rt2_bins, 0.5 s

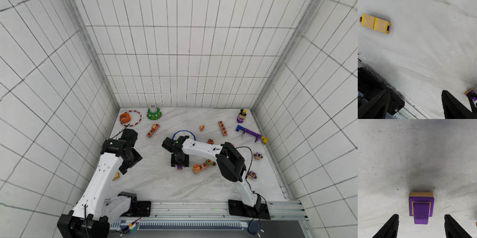R 226 53 38, -2 1 -100, -1 -100 -1, 55. L 169 301 189, 17 11 -98, 72 -69 4, 62. Camera -129 61 893, 65 0 -76, 0 -100 0

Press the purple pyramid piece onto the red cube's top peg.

0 128 128 120 128 128 128 101 128 128 128 128 128 128 82
